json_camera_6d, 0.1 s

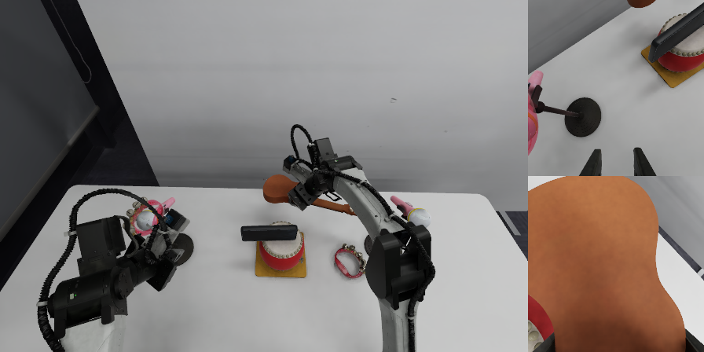R 116 59 869, -31 32 90, 70 -56 44, 80. L -198 163 603, 28 -2 96, 82 52 -23, 25. Camera 840, 0 -67 -74
{"right": {"position": [0.116, 0.059, 0.869], "rotation": [-0.644, -0.764, 0.047, 0.700, -0.563, 0.439], "gripper": 0.080}, "left": {"position": [-0.198, 0.163, 0.603], "rotation": [0.495, -0.853, -0.165, 0.823, 0.521, -0.227], "gripper": 0.025}}

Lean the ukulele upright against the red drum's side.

{"right": {"position": [0.106, 0.040, 0.816], "rotation": [-0.510, -0.857, 0.074, 0.826, -0.464, 0.321], "gripper": 0.039}, "left": {"position": [-0.173, 0.159, 0.603], "rotation": [0.563, -0.762, -0.320, 0.756, 0.631, -0.173], "gripper": 0.024}}
